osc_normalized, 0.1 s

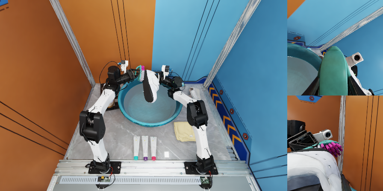R 528 9 337, 23 91 35, 96 -26 4, 20. L 507 93 364, 54 -84 -2, -46 -32 83, 44. Camera -124 57 882, 64 1 -77, 1 -100 0

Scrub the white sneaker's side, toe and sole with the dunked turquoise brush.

[-0.003, 0.002, -0.001, 0.000, 0.000, 0.000, 1.00, -0.075, -0.002, -0.007, -0.002, -0.008, 0.032, 1.00]
